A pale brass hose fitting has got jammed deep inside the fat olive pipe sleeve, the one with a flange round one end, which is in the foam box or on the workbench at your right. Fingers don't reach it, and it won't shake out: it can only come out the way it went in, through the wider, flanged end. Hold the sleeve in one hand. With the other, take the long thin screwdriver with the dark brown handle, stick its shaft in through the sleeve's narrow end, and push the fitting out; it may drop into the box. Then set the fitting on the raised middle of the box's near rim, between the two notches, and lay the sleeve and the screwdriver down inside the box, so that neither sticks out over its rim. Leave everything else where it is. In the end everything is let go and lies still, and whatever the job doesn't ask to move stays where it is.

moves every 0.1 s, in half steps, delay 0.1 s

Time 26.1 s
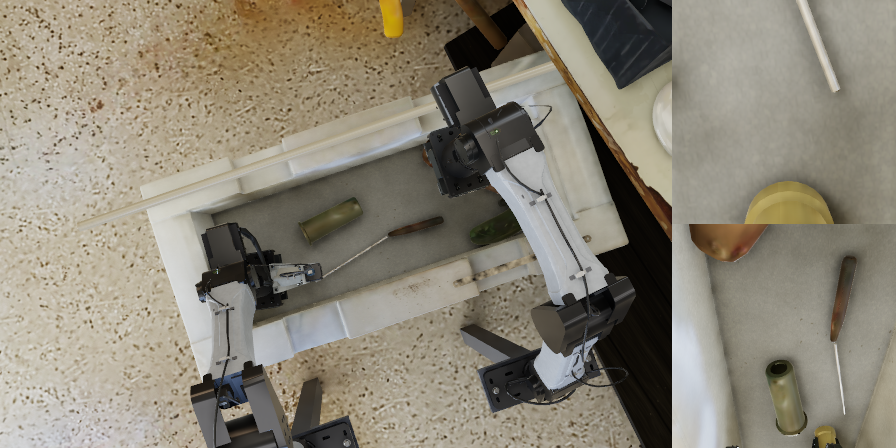C587 R543748289485599495532500405037 L479795244532595505517499401035

L504470503
L512428502
L515388510506500501490
L516338525516500503490
L515310535522498504490
L525306530522496504490
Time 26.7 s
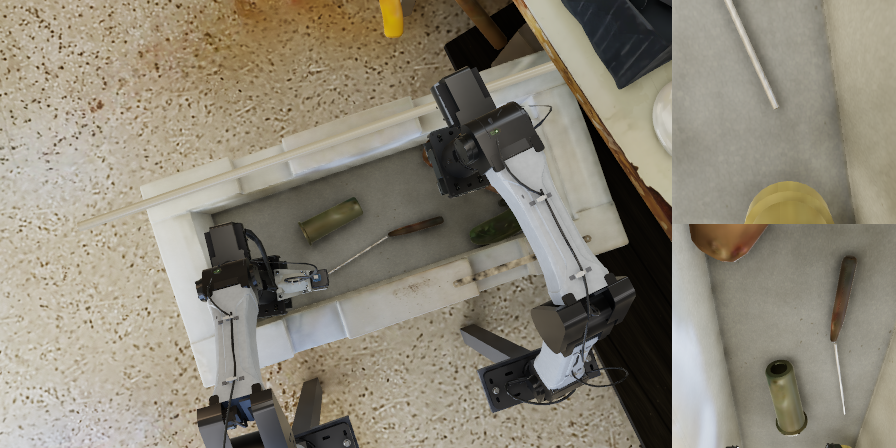C587 R543748289485599495532500405037 L483781240534594496514491401035

L535314524518496503490
L565344511516494503490
L588368504516494501490
L623408490512492500490
L643434483510490500490
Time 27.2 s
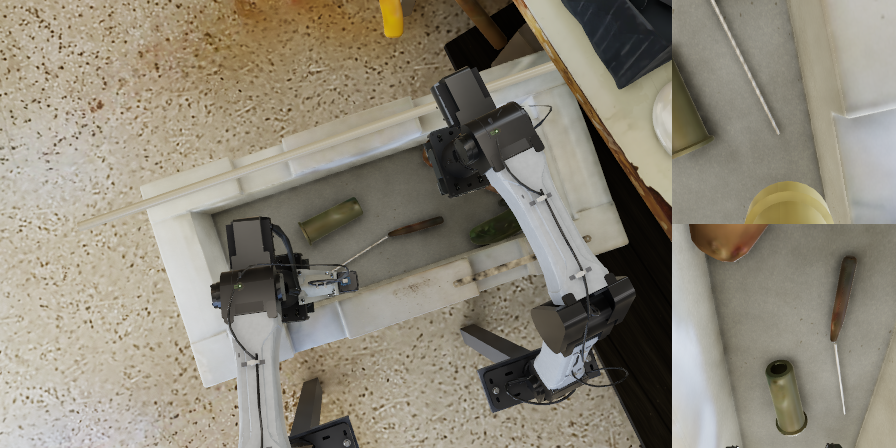C587 R543748289485599495532500405037 L495753242532595500511496401035

L650456476507486497490
L644470473505484497490
L620482471500480498490
L601488474500480500490
L562510482500480500490
